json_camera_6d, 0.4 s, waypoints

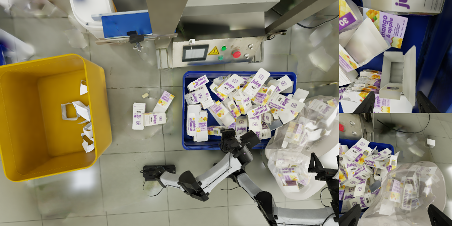R 639 180 713, 13 -81 56, 99 7 -13, 95. L 294 119 949, -2 -20 98, 12 97 21, 60. Camera 1063, 6 11 -99
{"right": {"position": [0.639, 0.180, 0.713], "rotation": [-0.063, -0.576, -0.815, 0.989, 0.073, -0.128], "gripper": 0.095}, "left": {"position": [0.294, 0.119, 0.949], "rotation": [0.992, -0.123, -0.006, 0.122, 0.971, 0.205], "gripper": 0.060}}

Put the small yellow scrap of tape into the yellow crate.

{"right": {"position": [0.639, 0.179, 0.713], "rotation": [-0.063, -0.575, -0.816, 0.989, 0.073, -0.128], "gripper": 0.095}, "left": {"position": [0.289, 0.122, 0.970], "rotation": [0.992, -0.117, 0.039, 0.109, 0.980, 0.166], "gripper": 0.061}}
